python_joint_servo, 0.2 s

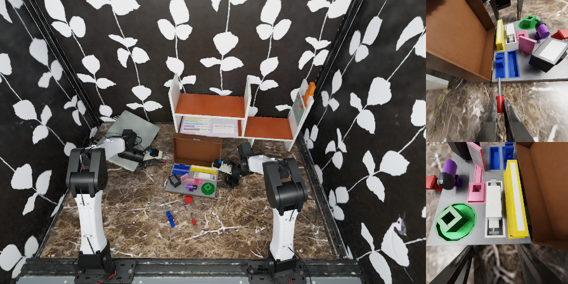R joints 12 117 68 -24 -41 -62, 376 -109 16, 10 69 -72, 99 -15 -1, 70. L joints 0 131 93 -47 55 100, 442 170 44, 6 -82 -56, -97 9 -24, 13. Camera -131 -64 882, 65 -1 -76, 0 -100 2
right.servo_j([0.212, 2.034, 1.194, -0.419, -0.714, -1.090])
right.gripper.move(0.070)
left.servo_j([0.006, 2.279, 1.629, -0.814, 0.958, 1.749])
left.gripper.move(0.013)

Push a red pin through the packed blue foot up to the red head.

right.servo_j([0.243, 2.043, 1.194, -0.395, -0.740, -1.099])
left.gripper.move(0.000)
